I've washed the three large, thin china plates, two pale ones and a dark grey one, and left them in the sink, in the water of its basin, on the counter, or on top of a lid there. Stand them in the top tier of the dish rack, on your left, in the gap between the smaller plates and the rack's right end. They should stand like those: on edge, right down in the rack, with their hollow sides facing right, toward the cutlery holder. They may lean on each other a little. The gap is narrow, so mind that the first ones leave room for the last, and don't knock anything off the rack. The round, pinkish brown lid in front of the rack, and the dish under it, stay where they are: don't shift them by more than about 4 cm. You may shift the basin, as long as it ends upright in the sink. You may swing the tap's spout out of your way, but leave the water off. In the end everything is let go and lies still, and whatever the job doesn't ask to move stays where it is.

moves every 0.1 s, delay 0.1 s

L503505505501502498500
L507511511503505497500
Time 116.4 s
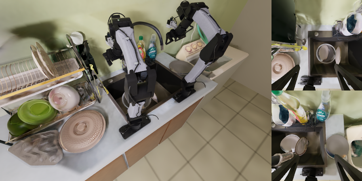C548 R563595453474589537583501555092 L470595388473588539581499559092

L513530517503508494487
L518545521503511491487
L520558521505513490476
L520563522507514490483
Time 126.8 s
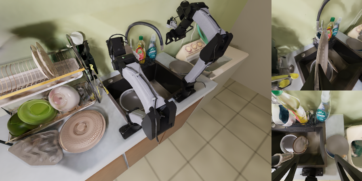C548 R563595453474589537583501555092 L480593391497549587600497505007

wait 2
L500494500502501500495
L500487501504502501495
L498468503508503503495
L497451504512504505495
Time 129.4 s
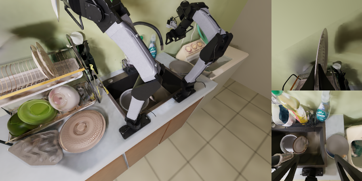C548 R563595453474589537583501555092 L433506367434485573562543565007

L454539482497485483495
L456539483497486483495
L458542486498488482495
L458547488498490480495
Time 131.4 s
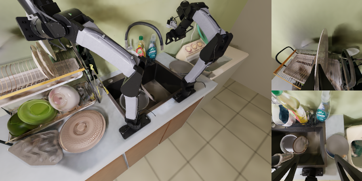C548 R563595453474589537583501555092 L401540361420522556560520577007

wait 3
L499503500
L497506498
L494512496
L493512494500499502495
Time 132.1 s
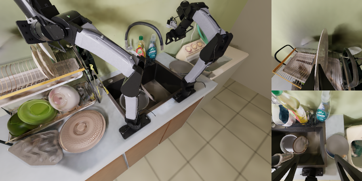C548 R563595453474589537583501555092 L399544360420525555560519578007

L495509494501500504494
L499503495501501507495
L502498494501501509494
L502500494501500509495
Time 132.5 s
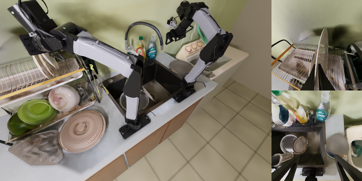C548 R563595453474589537583501555092 L396553359422529555561516578007

L501506495500499507494
L501511495500499506495
L500510495500499505494
L501508496500498506494
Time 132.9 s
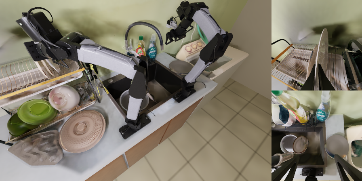C548 R563595453474589537583501555092 L396559359422526556561517577007

L501506496500498506494
L501510496499498504494
L500514497
L500513497
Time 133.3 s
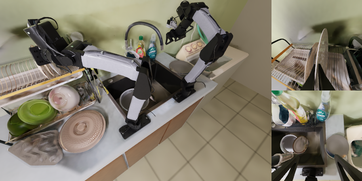C548 R563595453474589537583501555092 L397564359421524556561518577007

L502504497499498504494
L503496497500498506495
L503494497500498506494
L503494497499498505495
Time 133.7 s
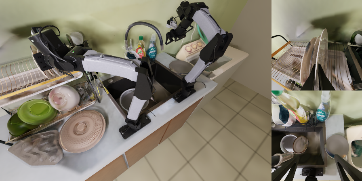C548 R563595453474589537583501555092 L396569359421525556561517577007

L503493497499498504494
L503493498499498503494
L503493498499498503494
L503493498499498503494
L503493498499499503494
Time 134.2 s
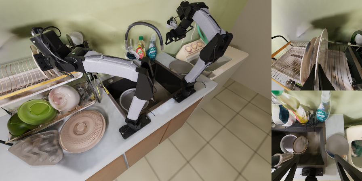C548 R563595453474589537583501555092 L396569359421524556560518578007

L503494498499499503494
L502494498
L501496500
L501497501
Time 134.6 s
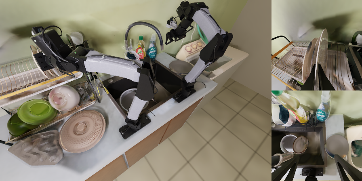C548 R563595453474589537583501555092 L397568358419524554558519579007

L500498501
L500498501
L500498501
L500498501
L500498501
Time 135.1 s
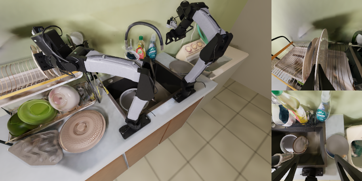C548 R563595453474589537583501555092 L397568358419524554558519579007

L500498501
L500498501
L500498501
L500498501
L500498501
L500506500500500498517
L499515500499500495516
L499524500498500491513
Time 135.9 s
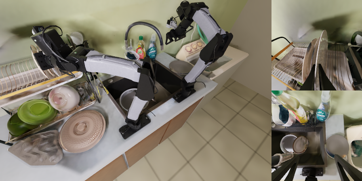C548 R563595453474589537583501555092 L398566359420521556560520578015

L495542495496497485500
L501548491495497481500
L509548488495498480500
L522545480496499480500
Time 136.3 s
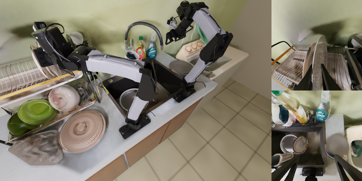C548 R563595453474589537583501555092 L399563359420518557560522577021

L534542473497499479500
L541542475498501478500
L545545484500506475500
L550555504503513469500
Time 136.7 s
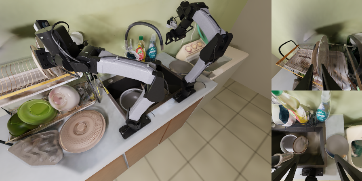C548 R563595453474589537583501555092 L408558350417515554556525579021

L554564519507519463500
L561570541510526457500
L566570553512530453500
L568568562511533450500
